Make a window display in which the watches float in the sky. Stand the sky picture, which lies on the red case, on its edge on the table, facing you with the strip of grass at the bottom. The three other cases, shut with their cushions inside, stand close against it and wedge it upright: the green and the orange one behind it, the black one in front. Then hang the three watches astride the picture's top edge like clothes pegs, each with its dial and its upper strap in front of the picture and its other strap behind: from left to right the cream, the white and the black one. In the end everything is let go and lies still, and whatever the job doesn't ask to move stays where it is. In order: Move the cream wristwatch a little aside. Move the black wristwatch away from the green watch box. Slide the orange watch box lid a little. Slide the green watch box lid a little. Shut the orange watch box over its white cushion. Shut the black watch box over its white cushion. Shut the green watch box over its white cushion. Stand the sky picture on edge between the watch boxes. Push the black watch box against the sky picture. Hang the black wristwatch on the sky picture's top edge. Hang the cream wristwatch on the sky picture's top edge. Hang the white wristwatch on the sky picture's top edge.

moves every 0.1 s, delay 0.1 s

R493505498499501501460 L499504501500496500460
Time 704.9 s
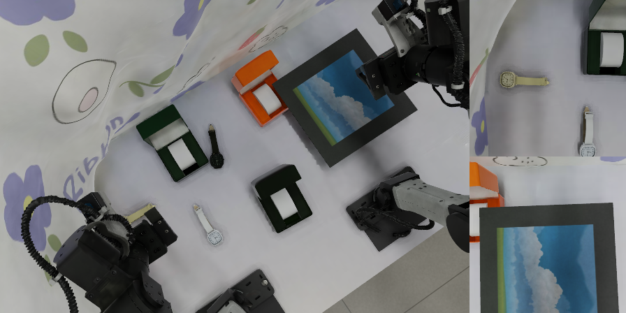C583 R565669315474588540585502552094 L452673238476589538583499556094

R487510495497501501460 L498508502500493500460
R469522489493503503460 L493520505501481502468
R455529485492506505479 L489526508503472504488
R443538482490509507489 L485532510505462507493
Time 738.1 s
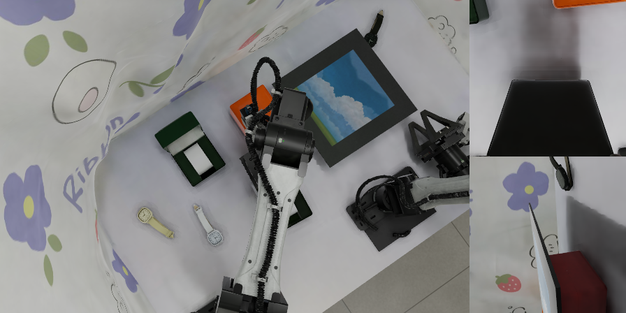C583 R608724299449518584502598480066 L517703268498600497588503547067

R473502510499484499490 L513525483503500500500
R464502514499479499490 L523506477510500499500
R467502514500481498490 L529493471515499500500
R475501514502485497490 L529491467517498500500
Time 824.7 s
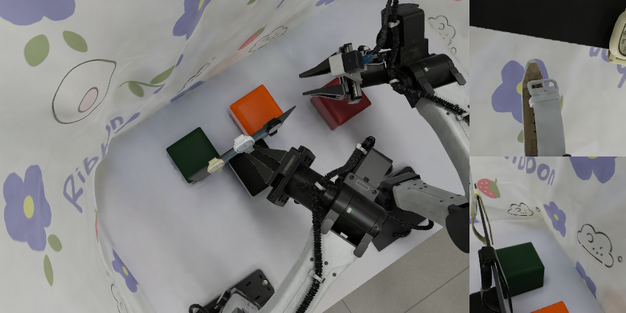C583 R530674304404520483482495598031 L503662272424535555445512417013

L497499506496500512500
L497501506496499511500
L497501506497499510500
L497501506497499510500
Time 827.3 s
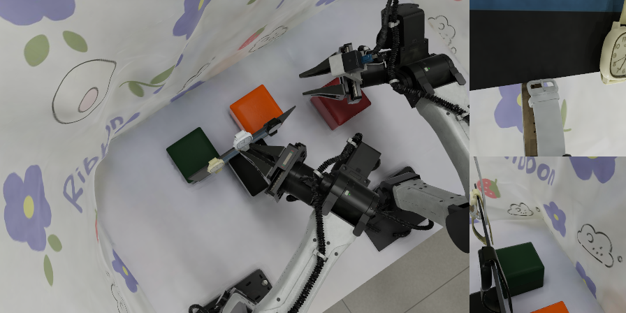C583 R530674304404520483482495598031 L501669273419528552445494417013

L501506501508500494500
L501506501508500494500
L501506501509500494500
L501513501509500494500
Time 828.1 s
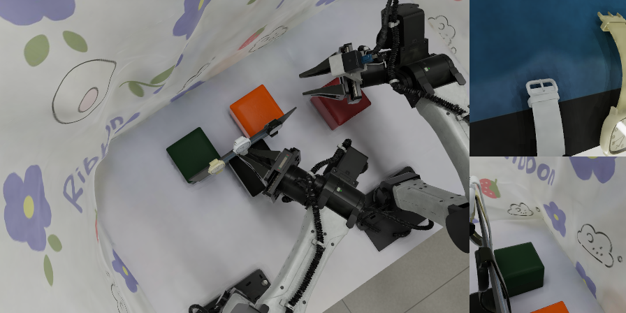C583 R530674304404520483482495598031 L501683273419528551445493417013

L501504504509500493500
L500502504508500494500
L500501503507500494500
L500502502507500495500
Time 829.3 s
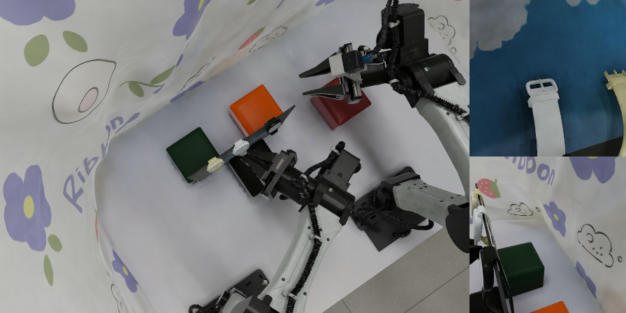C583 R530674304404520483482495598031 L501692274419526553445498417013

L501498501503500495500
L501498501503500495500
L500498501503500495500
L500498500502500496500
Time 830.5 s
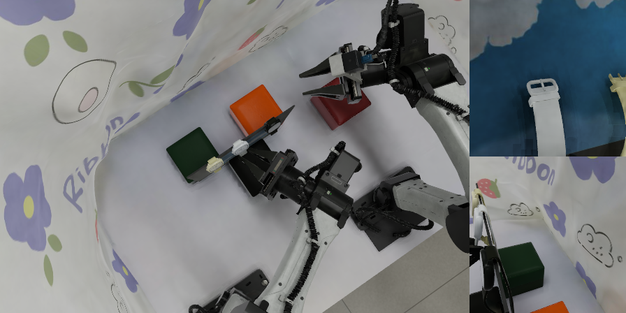C583 R530674304404520483482495598031 L501692274420529553445503417030

hold
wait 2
L503498498
L506497496
L511495492
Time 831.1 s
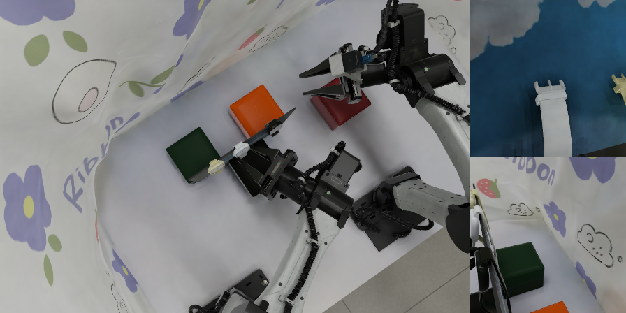C583 R530674304404520483482495598031 L501692274420529553445503416030

L516493490
L518494490
L516499490498500502500
L510502491497499503500
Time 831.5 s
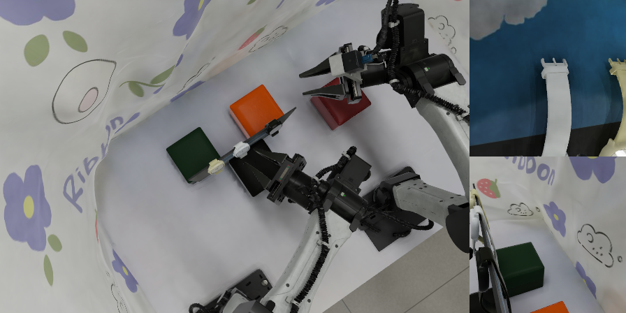C583 R530674304404520483482495598031 L505689272421529554445506417030

L507501493497499503500
L505502496497499503500
L504503498496499503500
L504504499496500503500
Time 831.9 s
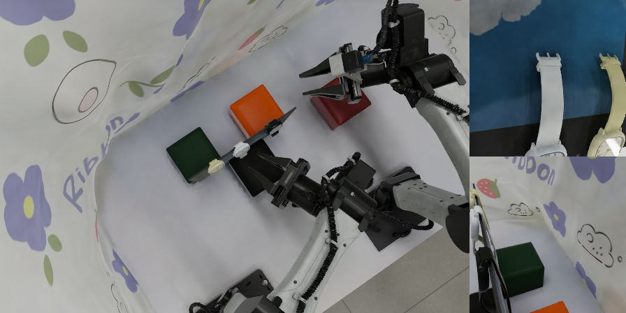C583 R530674304404520483482495598031 L506688270420528554446506416030

L505504500496500502500
L505504500496500502500
L505504500496500502500
L504505500497500502500
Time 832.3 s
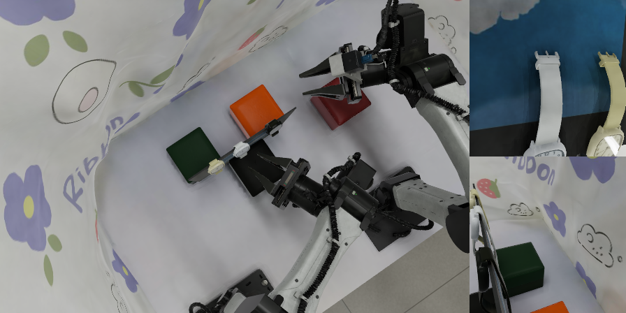C583 R530674304404520483482495598031 L507688270420528553446505416030

L502504499
hold
hold
hold
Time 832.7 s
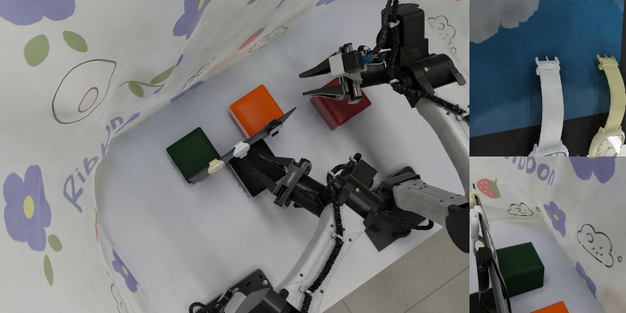C583 R530674304404520483482495598031 L507689269420528553446503416030

hold
hold
hold
hold
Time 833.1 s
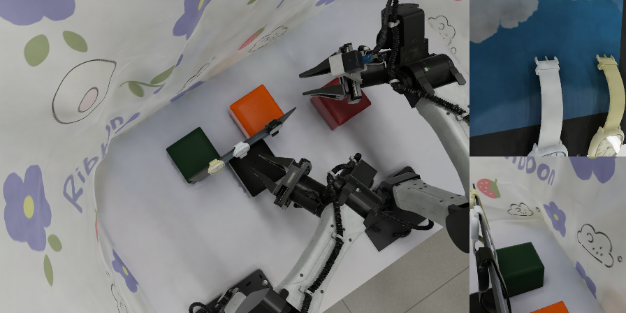C583 R530674304404520483482495598031 L507689269420528553446503416030

hold
hold
hold
hold
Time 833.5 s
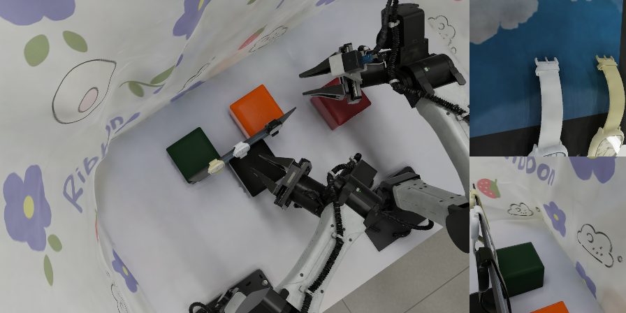C583 R530674304404520483482495598031 L508689269420528553446503416030

hold
hold
hold
hold
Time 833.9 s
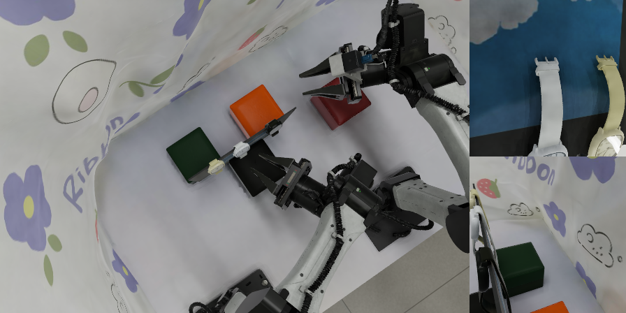C583 R530674304404520483482495598031 L508689269420528553446503416030

done
